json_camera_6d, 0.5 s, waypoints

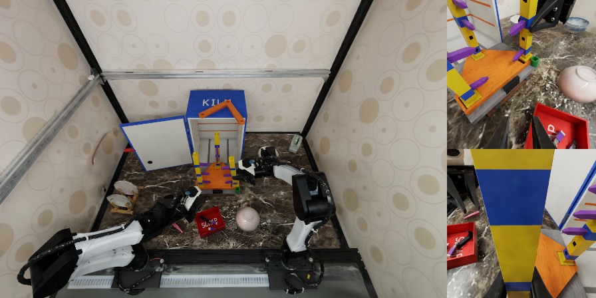R 54 122 881, -96 18 23, -3 -83 55, 22. L -99 227 823, 68 -19 71, 66 57 -48, 25. Camera 907, 0 -64 -77
{"right": {"position": [0.054, 0.122, 0.881], "rotation": [-0.287, -0.524, -0.802, -0.027, -0.832, 0.554], "gripper": 0.022}, "left": {"position": [-0.099, 0.227, 0.823], "rotation": [0.310, -0.799, -0.515, 0.665, 0.569, -0.484], "gripper": 0.025}}

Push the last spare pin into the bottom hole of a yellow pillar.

{"right": {"position": [0.053, 0.126, 0.893], "rotation": [-0.295, -0.500, -0.814, -0.027, -0.848, 0.530], "gripper": 0.000}, "left": {"position": [-0.099, 0.226, 0.823], "rotation": [0.311, -0.799, -0.515, 0.664, 0.570, -0.483], "gripper": 0.026}}
